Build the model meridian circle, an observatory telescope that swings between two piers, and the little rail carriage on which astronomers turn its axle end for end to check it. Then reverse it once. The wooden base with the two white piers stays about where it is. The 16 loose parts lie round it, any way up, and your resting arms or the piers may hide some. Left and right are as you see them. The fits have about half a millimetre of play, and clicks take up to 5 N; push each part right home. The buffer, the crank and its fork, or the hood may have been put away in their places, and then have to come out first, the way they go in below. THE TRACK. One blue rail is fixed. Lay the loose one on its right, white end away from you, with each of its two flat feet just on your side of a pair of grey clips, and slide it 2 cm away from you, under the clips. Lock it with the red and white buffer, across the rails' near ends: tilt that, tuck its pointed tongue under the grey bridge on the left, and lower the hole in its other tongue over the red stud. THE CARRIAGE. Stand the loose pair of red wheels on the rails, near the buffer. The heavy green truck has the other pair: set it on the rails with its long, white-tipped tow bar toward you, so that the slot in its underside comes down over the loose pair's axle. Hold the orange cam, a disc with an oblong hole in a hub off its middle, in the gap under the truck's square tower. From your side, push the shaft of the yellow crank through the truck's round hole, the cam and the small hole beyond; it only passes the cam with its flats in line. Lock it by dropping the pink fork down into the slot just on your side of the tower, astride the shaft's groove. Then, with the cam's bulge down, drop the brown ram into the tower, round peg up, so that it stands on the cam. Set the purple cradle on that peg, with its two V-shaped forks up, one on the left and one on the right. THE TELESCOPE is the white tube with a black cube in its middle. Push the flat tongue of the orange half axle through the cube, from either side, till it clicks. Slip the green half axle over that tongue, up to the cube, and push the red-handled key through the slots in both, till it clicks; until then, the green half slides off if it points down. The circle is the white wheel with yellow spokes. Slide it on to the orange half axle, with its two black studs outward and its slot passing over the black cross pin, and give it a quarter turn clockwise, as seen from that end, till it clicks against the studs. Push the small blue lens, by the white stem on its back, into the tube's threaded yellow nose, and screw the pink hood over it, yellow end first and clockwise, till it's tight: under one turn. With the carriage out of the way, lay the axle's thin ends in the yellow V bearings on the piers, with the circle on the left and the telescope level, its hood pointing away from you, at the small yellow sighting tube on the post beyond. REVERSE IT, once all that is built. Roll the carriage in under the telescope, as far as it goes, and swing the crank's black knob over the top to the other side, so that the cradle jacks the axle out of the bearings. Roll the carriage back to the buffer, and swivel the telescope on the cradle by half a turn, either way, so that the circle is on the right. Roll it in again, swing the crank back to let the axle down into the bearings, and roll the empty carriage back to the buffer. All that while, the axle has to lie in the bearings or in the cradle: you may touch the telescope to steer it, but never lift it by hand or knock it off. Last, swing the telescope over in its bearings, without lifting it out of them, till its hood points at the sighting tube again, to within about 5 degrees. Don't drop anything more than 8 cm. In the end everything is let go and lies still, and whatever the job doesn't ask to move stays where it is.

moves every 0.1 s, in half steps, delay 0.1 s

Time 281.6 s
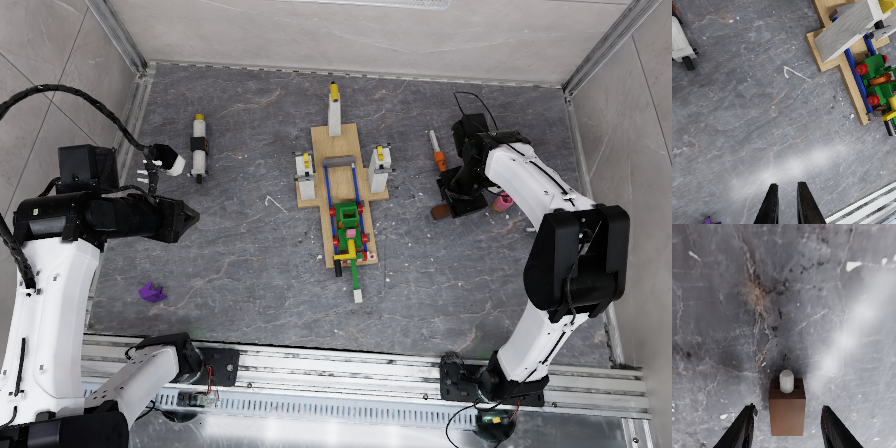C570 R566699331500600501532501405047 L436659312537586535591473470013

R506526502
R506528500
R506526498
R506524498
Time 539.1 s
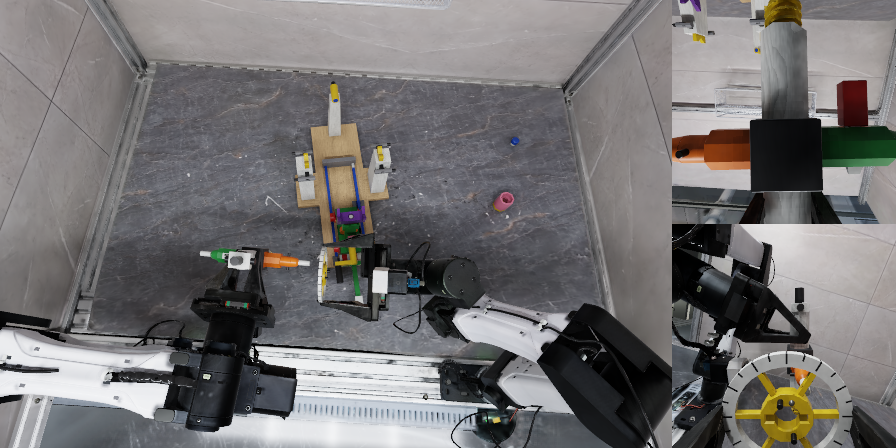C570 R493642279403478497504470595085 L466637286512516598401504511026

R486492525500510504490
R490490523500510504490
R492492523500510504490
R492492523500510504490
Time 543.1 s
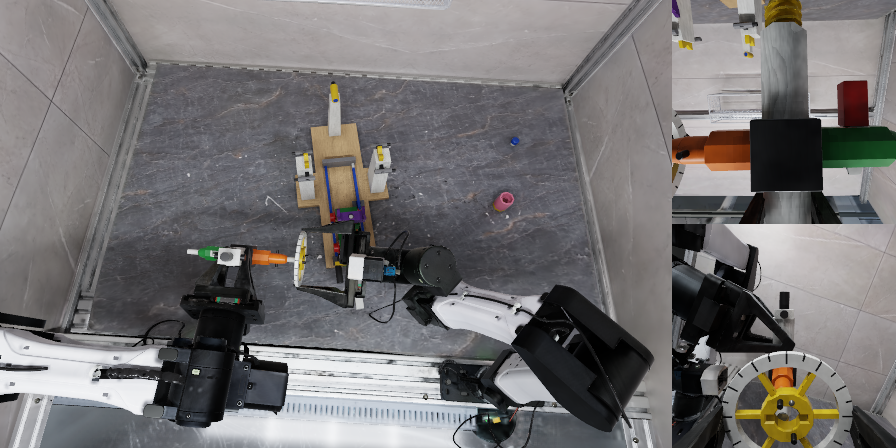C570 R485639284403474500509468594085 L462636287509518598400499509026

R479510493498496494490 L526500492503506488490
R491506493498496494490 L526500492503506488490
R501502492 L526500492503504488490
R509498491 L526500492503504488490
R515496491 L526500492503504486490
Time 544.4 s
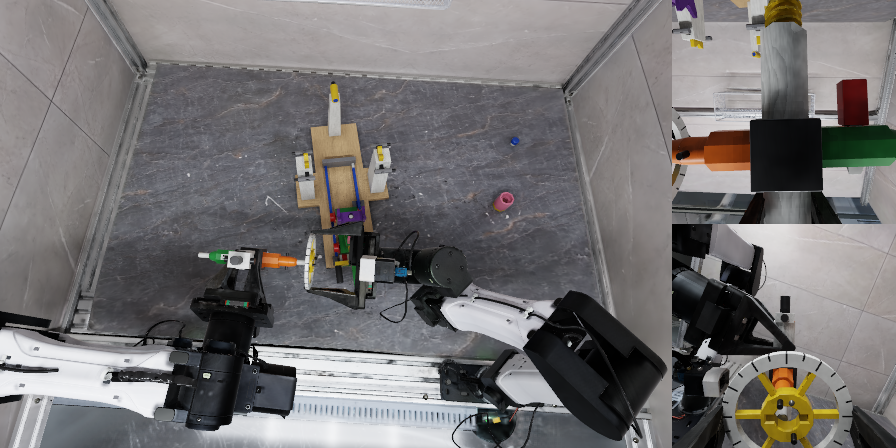C570 R489639283403475498507467594085 L465637286511517598401502511026

R506504496
R506506496
R506506496
R504506496
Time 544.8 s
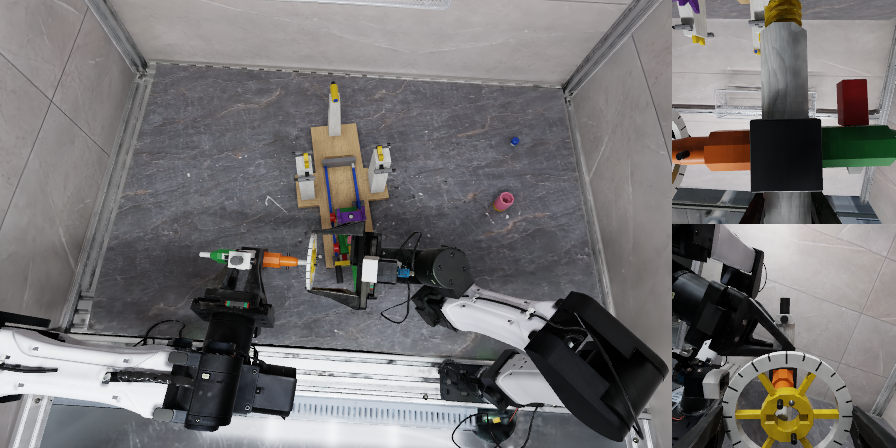C570 R490638283403474498507467594085 L466637286512516598401503511026

R502508498 L496500500
R500508500 L494500502
R500510500 L494502502
R500508500 L494502502
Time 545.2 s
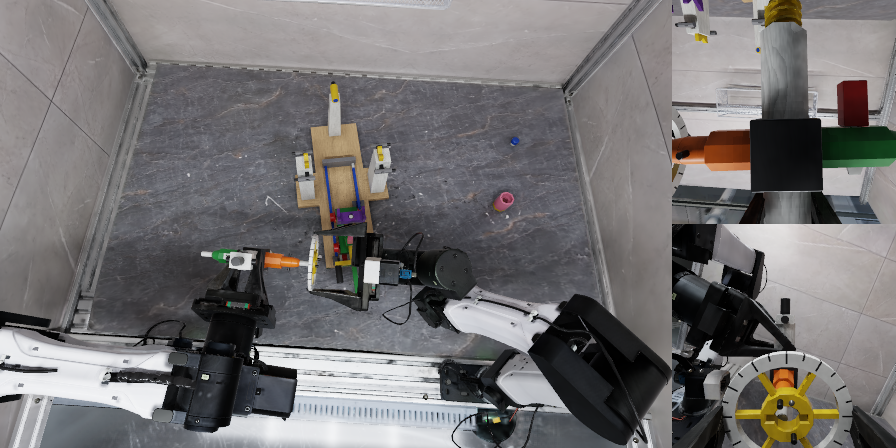C570 R490638283403474498507467594085 L466637286512516598401504512026

R500506500 L494502502
R500506500 L494500502
R500506500 L494500502
R500504500 L494500502
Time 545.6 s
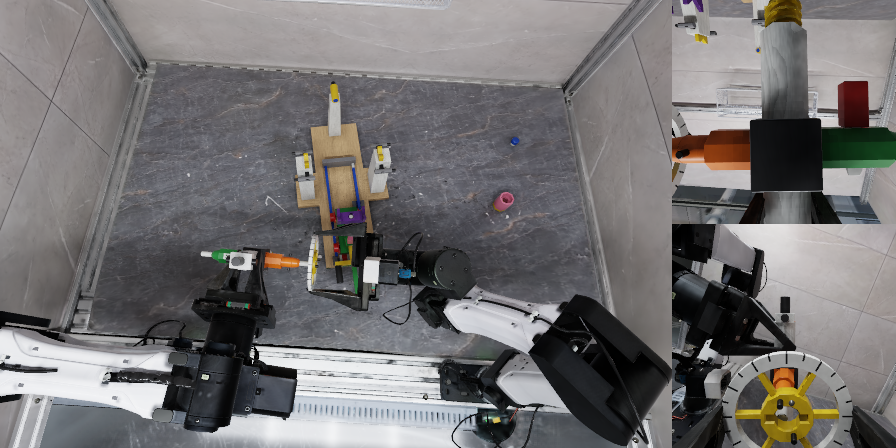C570 R490638283403475498507468594085 L466637286512516598401504512026

L494500502
L494500500
L496500500
hold
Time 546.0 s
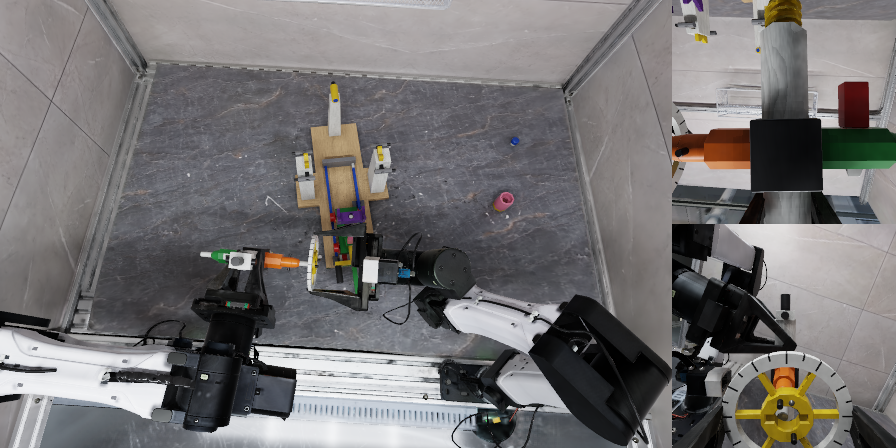C570 R490639283403476498506469595085 L466637286512516598401504512026

hold
hold
hold
R504496498
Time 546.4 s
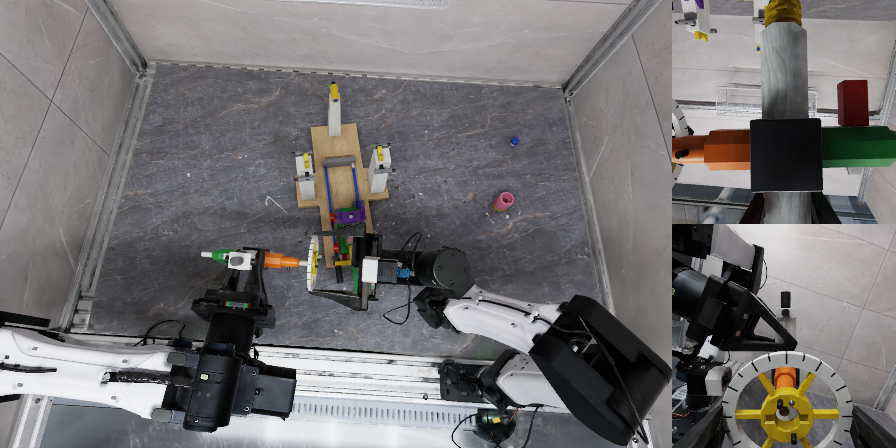C570 R490639283403476498506469595085 L466637286512516598401505512026

R506496498
R510498497
R510498495
R510498497
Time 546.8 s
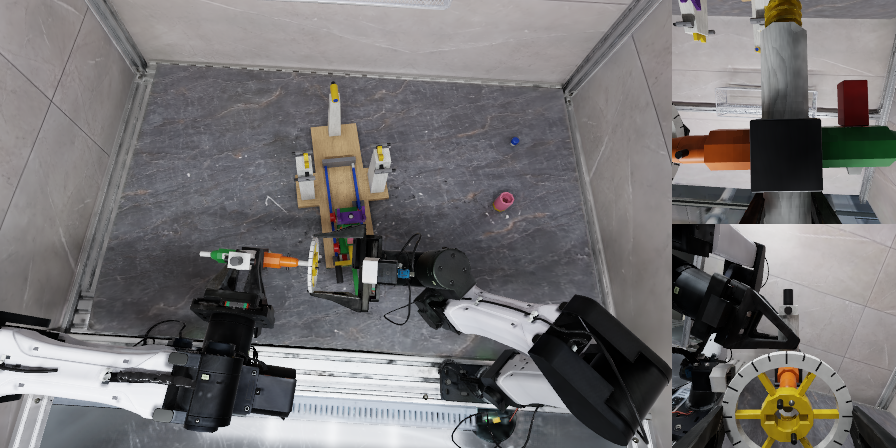C570 R490640282403477498505470595085 L466637286512515598401504512026

R508496499504502504490
R506494502504502504490
R504494502504502504490
R502494504504502504490
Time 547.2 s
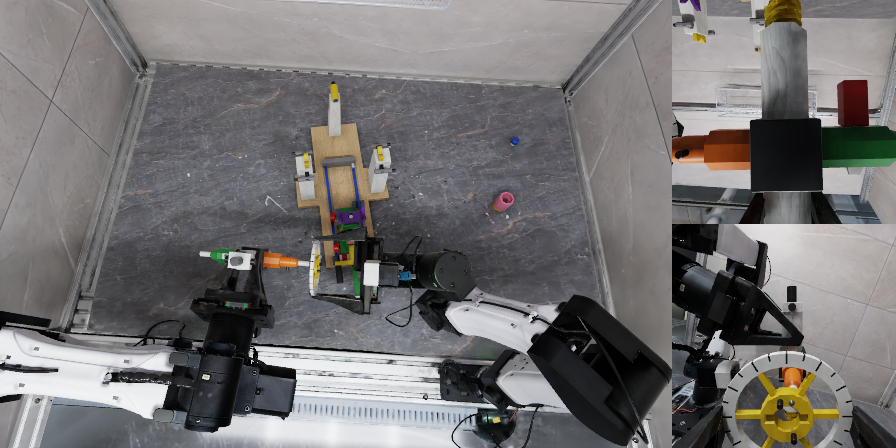C570 R491641282403477498505470595085 L466637286512515598401503512026

R502494504504502504490
R502494504
R502496504
R502498504
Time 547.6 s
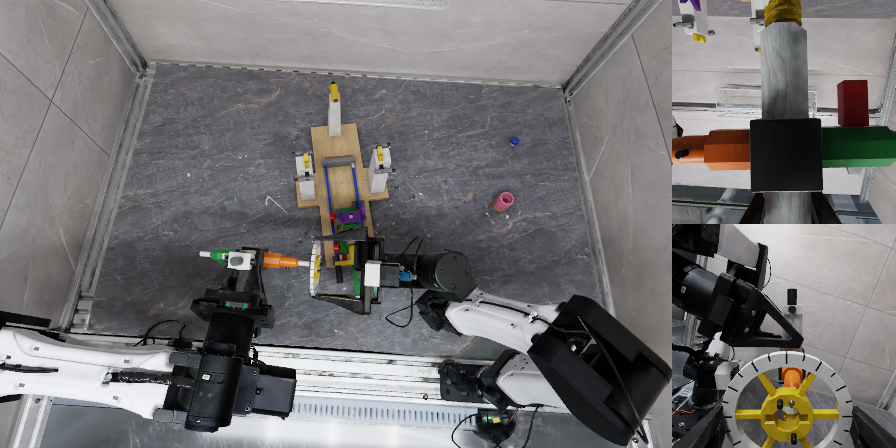C570 R491641281403476497505469595085 L466637286512515598401503512026

R502500504
R500500504
hold
hold
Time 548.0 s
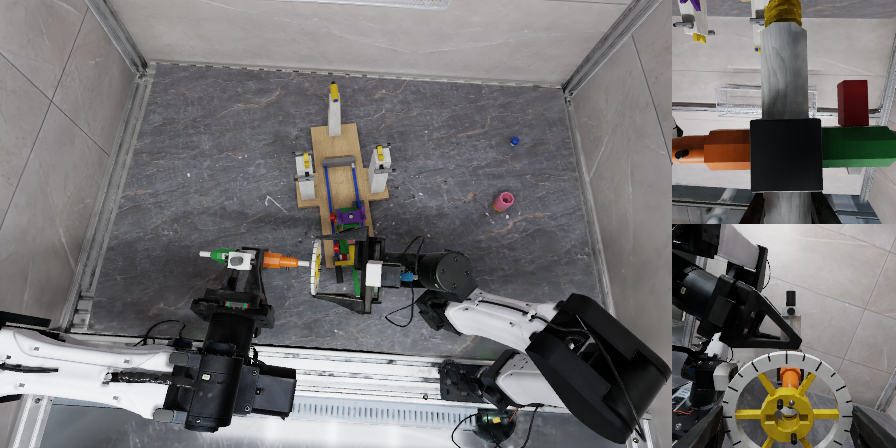C570 R491640282403476497505468595085 L466637286512515598401503512026

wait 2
R498500500
R496498500
R496498502500502500490
R494498502498504500490
R492498505
R490498503
R488500503
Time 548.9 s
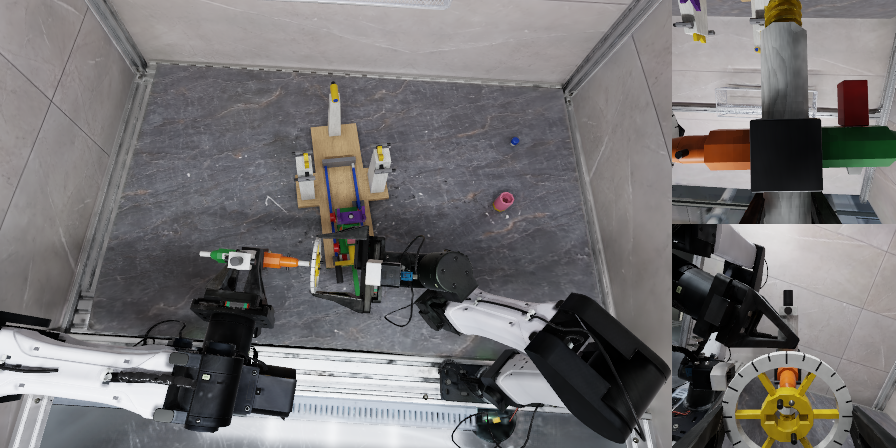C570 R491640282403475499507469595085 L466637286512515598401503512026

R484500503
R482500501
R482498501
R484492501
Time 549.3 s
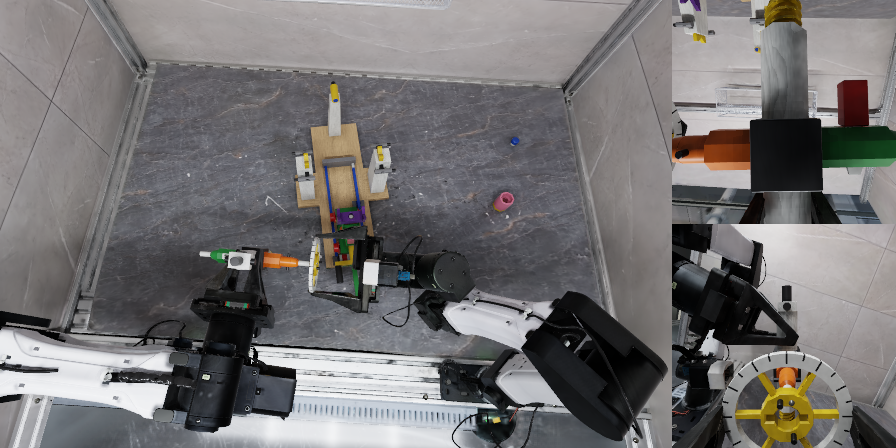C570 R490641283403476500508469595085 L466637286512515598401503512026

R486490501
R488490501
R488490501
R488490501
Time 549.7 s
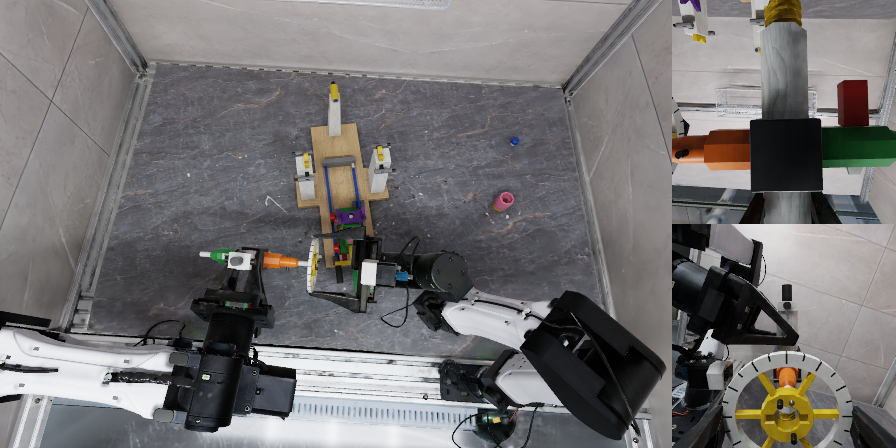C570 R490641283403476500508469595085 L466637286512516598401503512026

R490492501
R496498502
hold
hold
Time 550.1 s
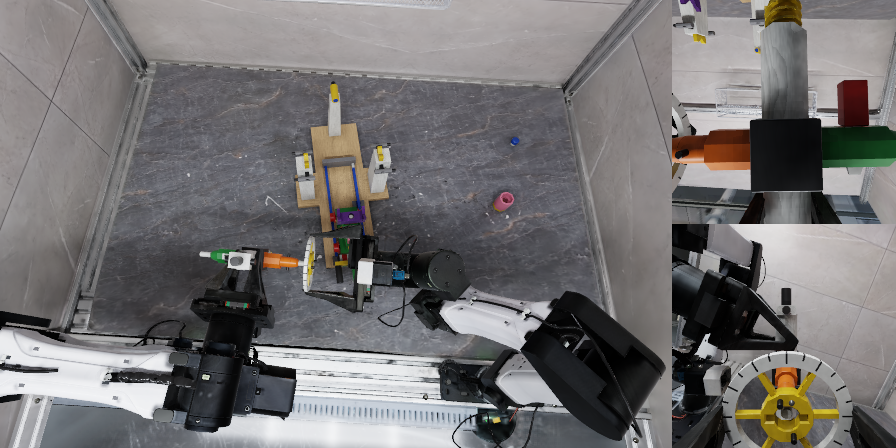C570 R488640283403476500508469595085 L466637286512516598401503512026

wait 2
R494500500
R490500501
R484500499
R484500499
R484502501
